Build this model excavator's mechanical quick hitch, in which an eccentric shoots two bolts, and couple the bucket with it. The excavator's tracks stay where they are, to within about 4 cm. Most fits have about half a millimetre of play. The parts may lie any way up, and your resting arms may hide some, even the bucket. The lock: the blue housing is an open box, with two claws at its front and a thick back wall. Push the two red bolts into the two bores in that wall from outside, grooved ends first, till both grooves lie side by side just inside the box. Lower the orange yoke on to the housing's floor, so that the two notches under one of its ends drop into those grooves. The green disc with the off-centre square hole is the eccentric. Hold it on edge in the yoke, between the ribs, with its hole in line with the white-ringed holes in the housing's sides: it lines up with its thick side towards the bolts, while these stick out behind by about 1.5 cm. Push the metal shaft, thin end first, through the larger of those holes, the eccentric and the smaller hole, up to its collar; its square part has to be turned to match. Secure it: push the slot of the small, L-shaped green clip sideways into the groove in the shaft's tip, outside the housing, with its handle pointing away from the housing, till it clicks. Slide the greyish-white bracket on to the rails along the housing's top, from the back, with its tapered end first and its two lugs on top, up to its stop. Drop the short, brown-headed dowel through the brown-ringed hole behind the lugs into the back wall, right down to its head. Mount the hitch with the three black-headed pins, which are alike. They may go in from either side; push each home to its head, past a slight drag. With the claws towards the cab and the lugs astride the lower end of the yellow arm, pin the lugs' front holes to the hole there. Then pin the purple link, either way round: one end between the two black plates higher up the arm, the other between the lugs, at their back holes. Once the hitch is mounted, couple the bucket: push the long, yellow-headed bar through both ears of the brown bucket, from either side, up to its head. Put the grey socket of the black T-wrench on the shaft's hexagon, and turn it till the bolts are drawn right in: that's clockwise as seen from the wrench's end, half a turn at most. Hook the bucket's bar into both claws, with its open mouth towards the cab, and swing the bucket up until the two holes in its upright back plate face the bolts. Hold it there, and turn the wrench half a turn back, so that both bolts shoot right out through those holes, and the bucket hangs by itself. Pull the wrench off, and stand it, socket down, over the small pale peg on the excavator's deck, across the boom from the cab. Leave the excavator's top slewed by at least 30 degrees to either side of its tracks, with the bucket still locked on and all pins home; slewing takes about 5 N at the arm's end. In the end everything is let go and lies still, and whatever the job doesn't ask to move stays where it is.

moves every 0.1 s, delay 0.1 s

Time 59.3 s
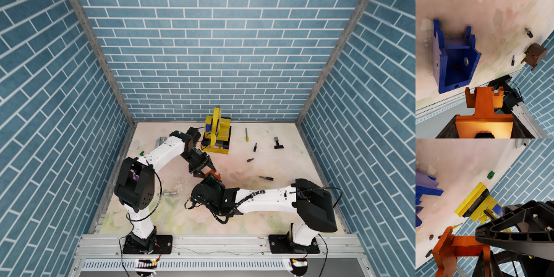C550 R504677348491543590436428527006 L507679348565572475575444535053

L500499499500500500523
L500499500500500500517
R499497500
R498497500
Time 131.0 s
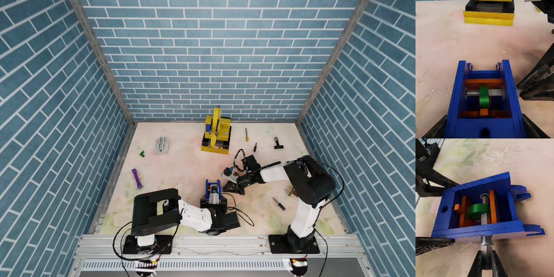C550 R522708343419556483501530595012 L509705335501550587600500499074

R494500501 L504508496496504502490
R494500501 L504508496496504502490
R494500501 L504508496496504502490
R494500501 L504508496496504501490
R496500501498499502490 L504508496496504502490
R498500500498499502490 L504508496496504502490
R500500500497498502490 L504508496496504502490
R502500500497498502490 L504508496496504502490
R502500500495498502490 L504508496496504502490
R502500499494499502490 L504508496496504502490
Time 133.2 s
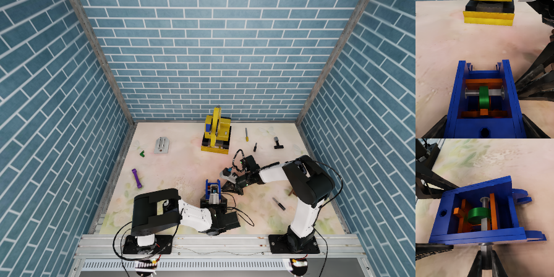C550 R520708343419556484501529596012 L509705335501550587600500499074

R496500500496499501490 L504508496496504501490
R497500499497499501490 L504508496496504501490
R497500499 L504508496496504502490
R497500499 L504508496496504502490
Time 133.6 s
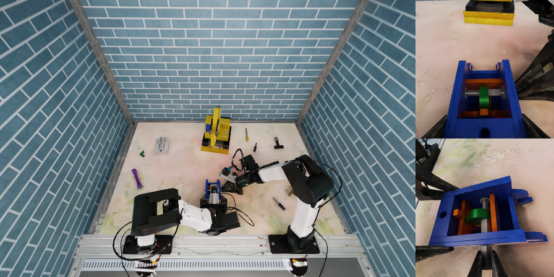C550 R520708343419556483501531595012 L509705335501550587600500499074

R497500500 L504508496496504502490
R497500500 L504508496496504502490
R497500499 L504508496496504502490
R497500500 L504508496496504502490
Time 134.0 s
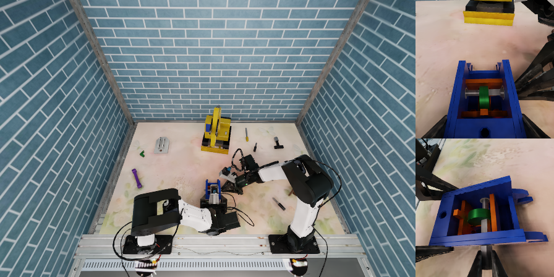C550 R520708343419556482501532595012 L509705335501550587600500499074

R497500500 L504508496496504502490
R497500500 L504508496496504502490
R497500500 L504508496496504502490
R497500500 L504508496496504502490
R497500500 L504508496496504502490
R498501500 L501504498498502501490
R500503501500500500490 L499500500500501501490
R500504501 L499499501500500500490
R501506501 L499497501
R501507501 L498498501500500501519
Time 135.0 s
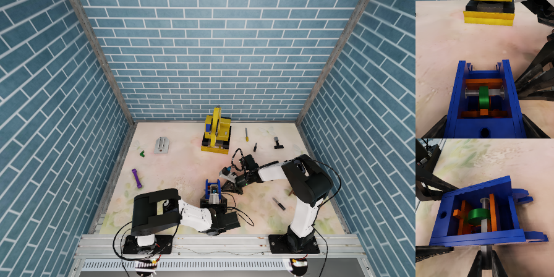C550 R520708343419556481501532595012 L509705335501550587600500499074

R501508500 L498498501500500501519
R501508500 L496494499500500502514
R502508500 L495485500504500502500
R502508500 L494471499505499501500
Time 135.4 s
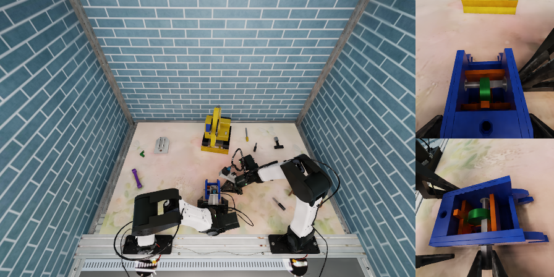C550 R519708343418554481500533594013 L507709333499556583600504498091

R503508500 L495459497507500500500
R503508500 L499448497508500497500
R505508501501500497490 L502441498509500495500
R506507501501501497490 L501446503510498494500
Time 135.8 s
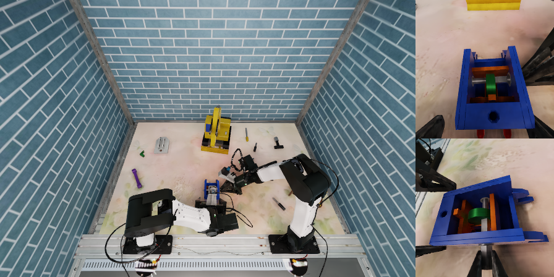C550 R518708343418554480499533594013 L505706331497558581600507498092

R506507501501501497490 L499454507510498495500
R505507500501501497490 L488466515509495496500
R504507499501501497490 L478472522508492496500
R504507499500501497490 L469476527507489495500
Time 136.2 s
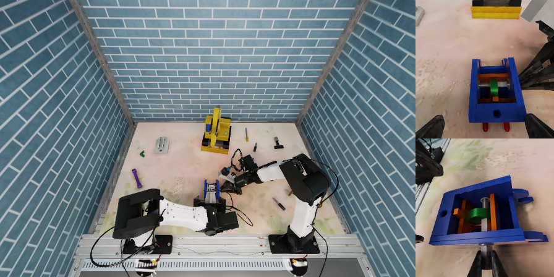C550 R518709343418553480498532595013 L503698331496559581600505501092

R504506499500501497490 L462482528506489496500
R504506500499501497490 L463485527505490497500
R503506500499501497490 L466485527505491497460
R503505500499501497490 L469484529505492497460
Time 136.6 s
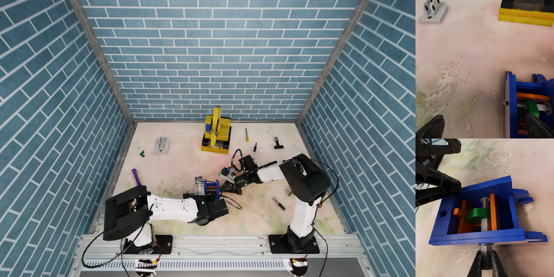C550 R518709343418553481498531595013 L489698338485561578599505515083

R503505500499501497490 L469484530506493497460
R503505500499501497490 L482483523507497497479
R503505500499501497490 L483483524507497497488
R503505500499501497490 L481483527507496497500
